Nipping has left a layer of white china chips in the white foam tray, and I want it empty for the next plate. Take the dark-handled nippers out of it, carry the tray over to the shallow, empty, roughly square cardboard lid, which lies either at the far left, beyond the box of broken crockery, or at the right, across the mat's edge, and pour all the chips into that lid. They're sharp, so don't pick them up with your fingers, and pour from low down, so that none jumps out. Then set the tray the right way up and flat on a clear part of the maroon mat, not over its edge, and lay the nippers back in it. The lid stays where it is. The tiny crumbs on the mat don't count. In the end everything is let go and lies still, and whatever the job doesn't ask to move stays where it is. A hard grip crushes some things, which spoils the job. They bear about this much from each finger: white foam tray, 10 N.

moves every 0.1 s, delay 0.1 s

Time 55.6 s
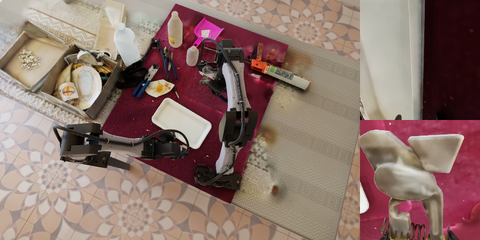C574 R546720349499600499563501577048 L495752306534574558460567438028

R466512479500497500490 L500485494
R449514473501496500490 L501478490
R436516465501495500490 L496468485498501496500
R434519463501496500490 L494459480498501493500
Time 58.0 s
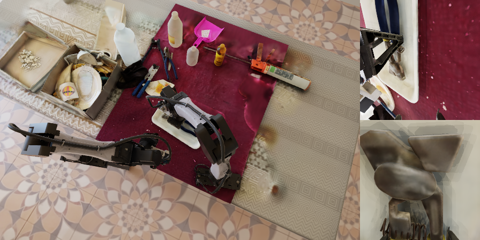C574 R503752320501600499553500585048 L478734298535575556459566437028

hold
hold
hold
hold
R499500500500499500522
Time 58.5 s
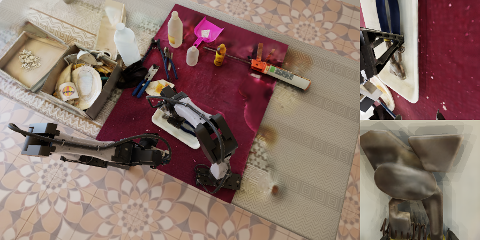C574 R503752320501600499553500585048 L478734298535575556459566437028

R499500500500499500522
R499500500500500500518
hold
hold
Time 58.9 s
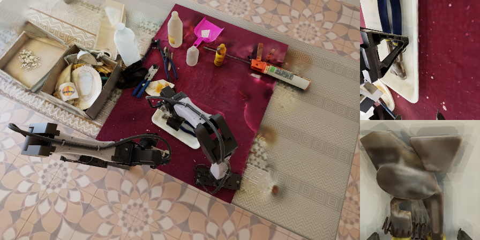C574 R503752320501600499553500585069 L478734298535575556459566437028

hold
R500494501
R500488501
R501474501
R502461502
R511448502504500502500
R521439502505500503500
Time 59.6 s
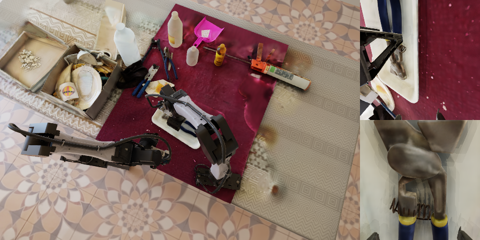C574 R504747318503600495553502585069 L478734298535575556459566437028

R535437498505499503500
R545440498505499503500
R540452497505498503500
R530462499505497503500
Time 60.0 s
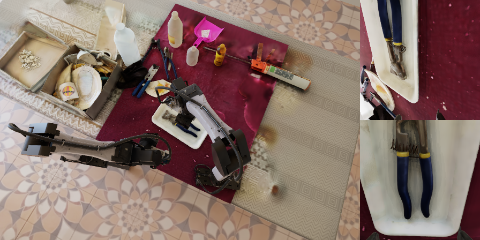C574 R516729316502600496555502584069 L478734298535575556459566437028

R517476500504497502500
R509485501503497501500
R504490501502498501500
R504491501
